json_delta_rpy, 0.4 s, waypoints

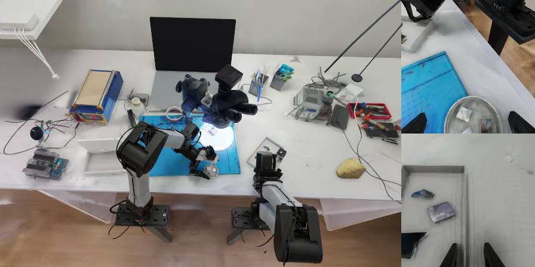R 217 -313 25, 55 -49 -68, -64 -77 3, 32. L 200 -43 37, -32 -76 -57, -91 41 -3, 93. Camera -171 4 928, 52 1 -85, 3 -100 1

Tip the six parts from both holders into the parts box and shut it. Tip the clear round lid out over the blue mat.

{"right": {"position": {"x": 4.2, "y": 4.0, "z": -7.1}, "rotation": {"roll": 1.0, "pitch": -0.9, "yaw": 1.0}, "grip": 0.35}, "left": {"position": {"x": -5.4, "y": 1.6, "z": -14.7}, "rotation": {"roll": 1.0, "pitch": 1.5, "yaw": 0.0}}}
